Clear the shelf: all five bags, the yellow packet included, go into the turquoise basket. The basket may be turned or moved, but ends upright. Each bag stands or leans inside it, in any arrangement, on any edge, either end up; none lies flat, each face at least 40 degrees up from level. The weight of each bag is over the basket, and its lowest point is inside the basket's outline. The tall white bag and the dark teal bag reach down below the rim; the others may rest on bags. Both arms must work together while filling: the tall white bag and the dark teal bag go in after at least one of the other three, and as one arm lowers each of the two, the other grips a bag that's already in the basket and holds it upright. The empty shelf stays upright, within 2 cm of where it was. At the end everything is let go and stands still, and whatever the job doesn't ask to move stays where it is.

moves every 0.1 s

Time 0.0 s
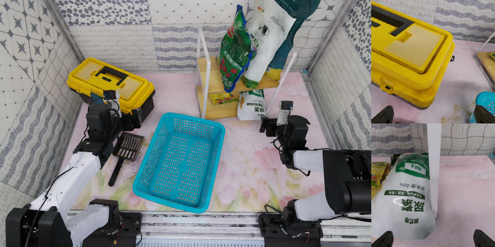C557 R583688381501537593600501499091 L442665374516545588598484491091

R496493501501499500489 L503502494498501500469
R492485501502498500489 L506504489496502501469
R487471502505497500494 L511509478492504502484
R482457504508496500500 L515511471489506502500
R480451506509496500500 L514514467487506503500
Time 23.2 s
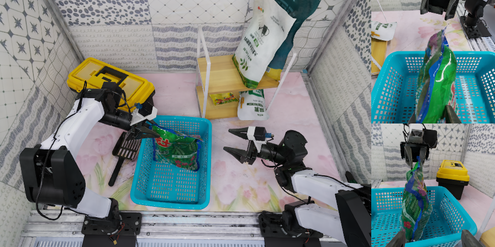C557 R528662341407498537537492593064 L473659345585551492490501401027

R523464520498513506500
R522459523499513506500
R522457525499514506500
R522454524500514506500
R523453524500514506500
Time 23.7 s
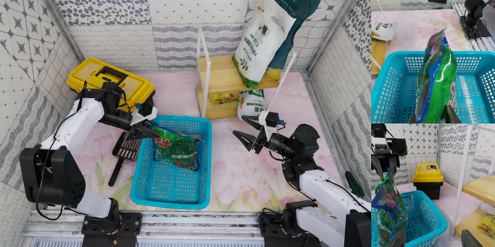C557 R536655350416498554554497584064 L473659345585552492490501401027

R524452524499515505500
R524451524499515505500
R524450522500515505500
R525451522500515505500
R527451521500515505500
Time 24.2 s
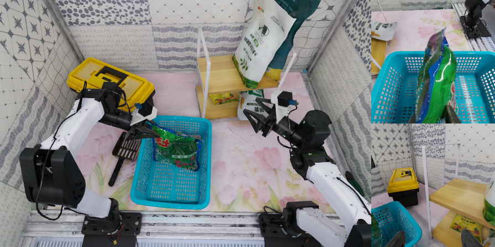C557 R547643363431500573573504569064 L473659345585552492490501401027

R527449520500516506500
R526449519501515506500
R527449518501515506500
R528450519500516505500
R528450518501516505500
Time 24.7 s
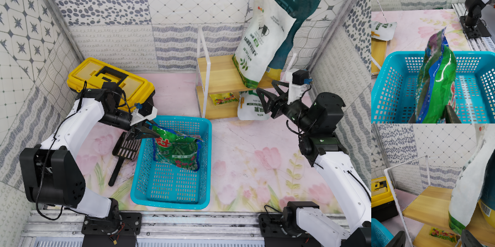C557 R558631372449503586586509550064 L473659345585552492490501401027

R526451515502514505500
R523455511502513505500
R519459507503510505500
R515460504504508505500
R513462502505506504500
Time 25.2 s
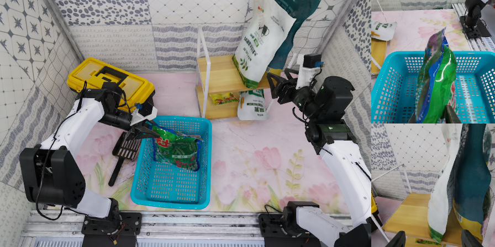C557 R566625378463507593593512536064 L473659345585552492490501401027

R510463501506504504500
R508463499507503504500
R506462498508502504500
R506461498508502504500
R506460498509502504500
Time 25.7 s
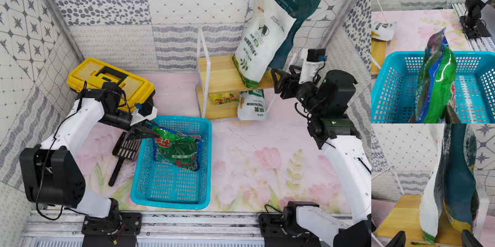C557 R570623381470511595595513528064 L473659345585552492490501401027

R506459498509502504500
R504462496509501504500
R502463495509500504500
R500465493510499503500
R499465493510498503500
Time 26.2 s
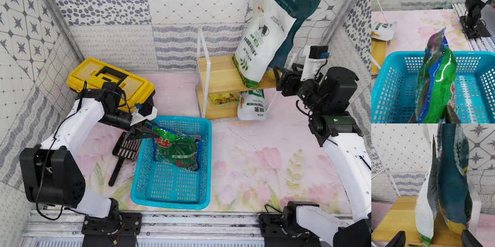C557 R571622381474512596596514525064 L473659345585552492490501401027

R499464493510498503500
R499464493510498503500
R498467493510498503500
R498475494508498502500
R497483495506498501500
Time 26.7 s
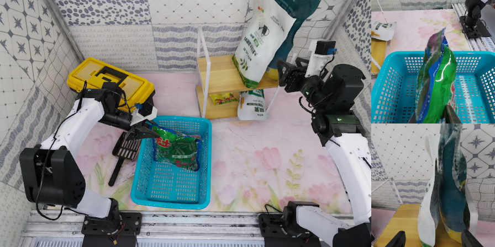C557 R571615381473505596596514526064 L473659345585552492490501401027

R498489497504498501500
R499495499
hold
hold
R500502500
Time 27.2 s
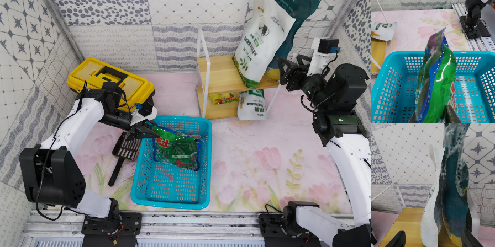C557 R571613380472502596595514528064 L473659344585552492490501401027

R500502500
R500502500
R500502500
R500502500
R500502500
R500502500
R500502500
R500502500
R500502500
R500502500
R500502500
R500502500
R498503506499500500473 L500500500500500500506
R496503512499500500473
R491503526500500500485
R488501538
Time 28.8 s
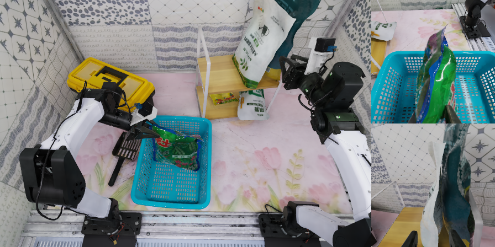C557 R569615384471503596595515528038 L473659344585552492490501401027

R490498532
R493494529503502499500
R494490525504502499500
R493488527504502499500
R494493525503502499500
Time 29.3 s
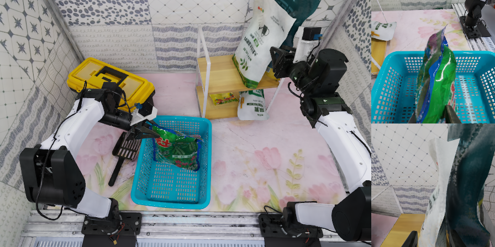C557 R566615395471503596595515528037 L473659344585552492490501401027

R495496522502502499500
R496496518
R497495516
R497495515
R498496512
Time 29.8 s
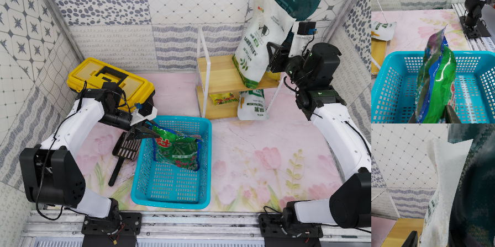C557 R565615400472503596595514528037 L473659344585552492490501401027

R497497512
R497498513
R497497513
R498498511
R499498509
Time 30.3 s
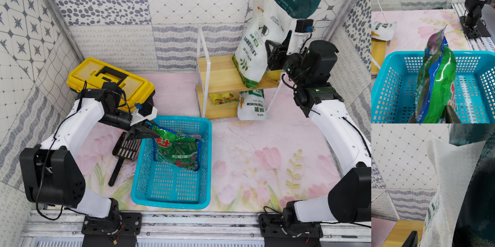C557 R564615402471503596595514528037 L473659344585552492490501401027

R499498508
R500498507
R500497507
R500498507
R500498506
R501498504
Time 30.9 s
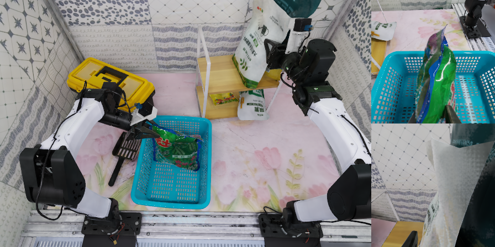C557 R563615403471503596595514528037 L473659344585552492490501401027

R502498503
R502498501
R502498501
R502498500
R501499500
hold
R500499500501500500463
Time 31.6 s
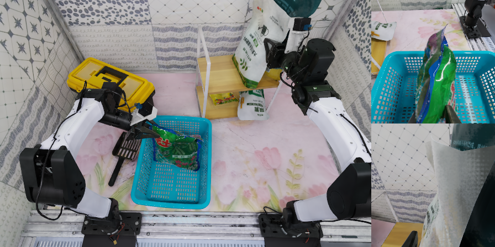C557 R563614404472503596595513528037 L473659344585552492490501401027

R500499500501500500463
R498499499500498500483
R497499498500498500488
R497499498500498500488
R497499498500498500488
R498499498
R498499498
R497496498
R497494497
R494483492
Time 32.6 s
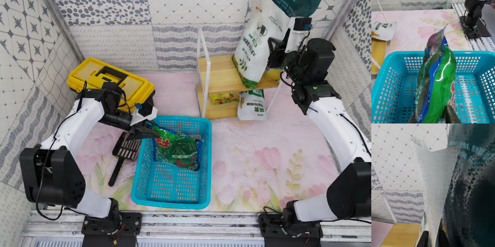C557 R564614404473503596596513526013 L473659344585552492490501401027

R491472487
R489462471
R487453456503498501490
R493453444504494502490
R500451439506491503490
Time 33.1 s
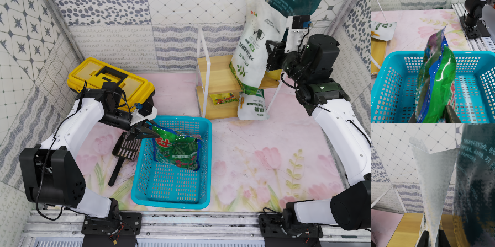C557 R560611395469512594595514529013 L473659344585552492490501401027

R504451440509489504490
R504453456511491504490
R503456456512489504490
R500460453512486504490
R500462446511483504490
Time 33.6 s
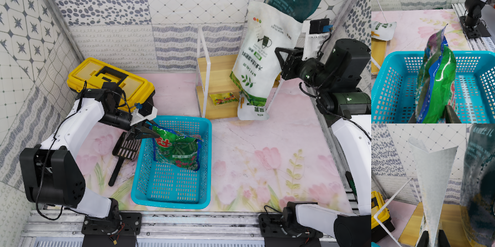C557 R562606380458514590590518539013 L473659344585552492490501401027

R497463453512486503490
R490462450512483504490
R486466449511481504490
R485471445509479504490
R483473443509479505490
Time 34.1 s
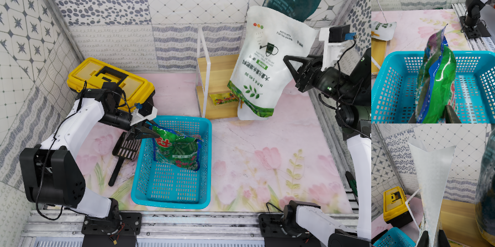C557 R561600365443508582581520555013 L473659344585552492490501401027

R478474442508477505490
R475477446507478505490
R472479448505477505490
R470483450504478505490
R473486456503480504490
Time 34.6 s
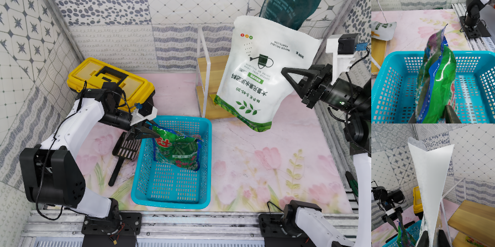C557 R552595348424501565564521574012 L473659344585552492490501401027

R472489457502480504490
R469490458502479504490
R472491463502482504490
R470493463502482504490
R470494465502483504490
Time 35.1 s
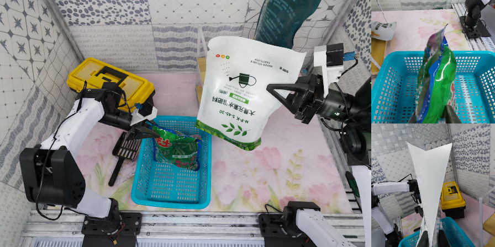C557 R539594334409499542540524588012 L473659344585552492490501401027

R472495469502485504490
R472499472502486503490
R471502476502488503490
R470505479502489503490
R470510484502492503490
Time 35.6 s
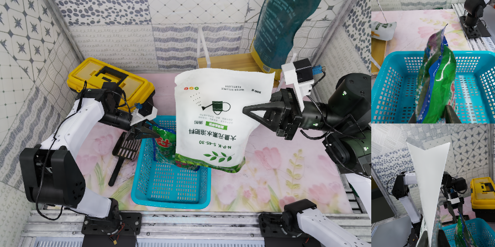C557 R525597323402498518517526595012 L473659344585552492490501401027

R471512489503494503490
R470513493504496504490
R480505498506499504490
R480506503507502505490
R478507503508502506490
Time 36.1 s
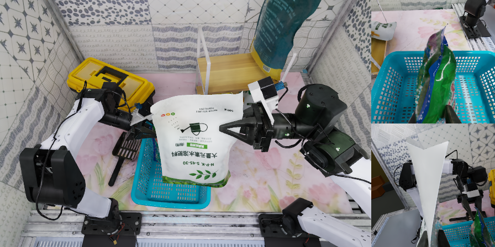C557 R512608318400501505505529595012 L473659344585552492490501401027

R474512503508502506490
R480506502507501506490
R482505507507503507490
R482503509509505508490
R478507510510505508490
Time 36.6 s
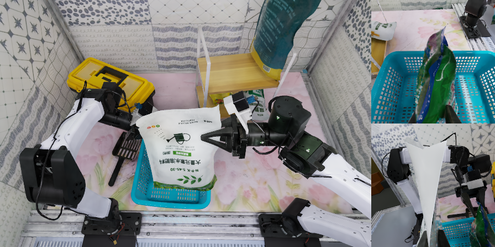C557 R504620320400505504505530595012 L473659344585552492490501401027

R483500507510504508490
R487498509510505508490
R490492510511506510490
R490490509512506511490
R490490508511505510490
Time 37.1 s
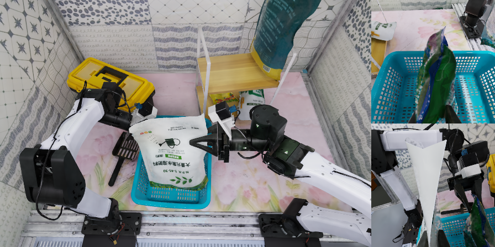C557 R497632323401509507509528595012 L473659344585552492490501401027

R492487507510504510490
R495481506510504511490
R496478504510503511490
R497477503510503511490
R497477503509502511490
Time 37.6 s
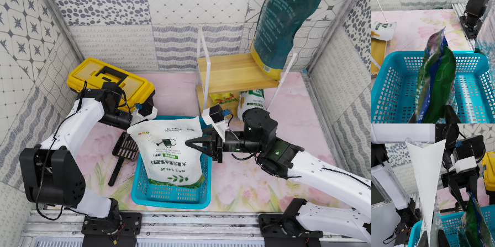C557 R494638325401510511513526596012 L473659344585552492490501401027

R497479503509502511490
R497480503508502510490
R498478502508502510490
R499475501508502511490
R500472500508501511490
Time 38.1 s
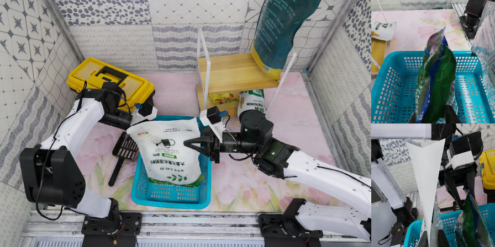C557 R493640327401511512514525596012 L473659344585552492490501401027

R500471499508501511490
R500471499508501511490
R501471499508501511490
R501472499507501511490
R501475499506501510490
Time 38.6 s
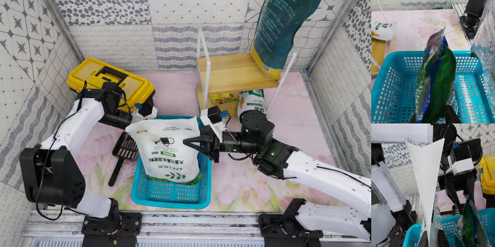C557 R492638327401507513514523596012 L473659344585552492490501401027

R502479499505500508490
R502483498504500506490
R502487499503500504490
R502491499502500503490
R501496500
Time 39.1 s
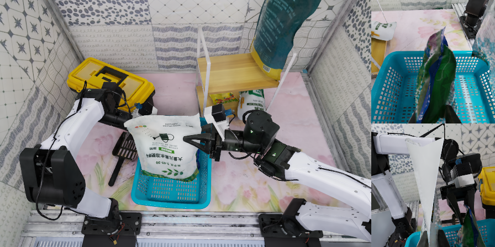C557 R493633327401500513513519597012 L473659344585552492490501401027

hold
R500502500
R500503500
R500503500
R500509501
R499515501
R499529502500500498490
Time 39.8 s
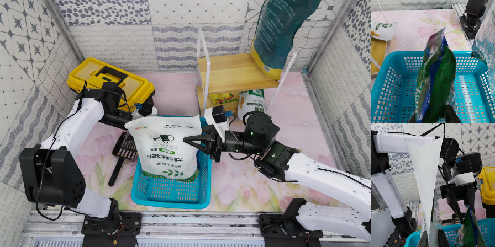C557 R493634326401500513513519597012 L473659344585552492490501401027

R497538503
R497533504
R495536505501500498490
R496535505
R496528504503499501490
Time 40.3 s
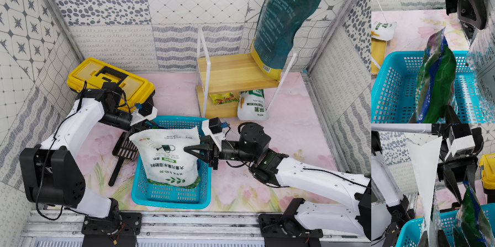C557 R492649326401504513513521597012 L473659344585552492490501401027

R497531505
R498528505503499501490
R498519504504500502490
R499517503503500501490
R499515503503499501490
